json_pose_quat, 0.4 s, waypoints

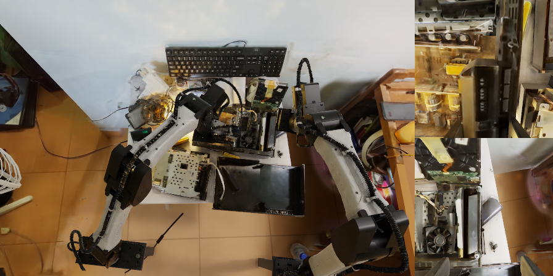R 440 -218 189, 48 -3 -88, -6 -100 0, 65. L 410 34 90, 12 -19 -98, -99 6 -13, 40. Camera 44 21 926, 39 2 -92, 10 -100 2
{"right": {"position": [0.440, -0.218, 0.189], "rotation": [0.006, 0.968, -0.029, 0.250], "gripper": 0.065}, "left": {"position": [0.410, 0.034, 0.090], "rotation": [0.021, 0.677, -0.727, 0.108], "gripper": 0.040}}

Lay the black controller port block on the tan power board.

{"right": {"position": [0.440, -0.217, 0.186], "rotation": [0.004, 0.969, -0.026, 0.244], "gripper": 0.066}, "left": {"position": [0.409, 0.034, 0.091], "rotation": [0.021, 0.677, -0.727, 0.110], "gripper": 0.000}}
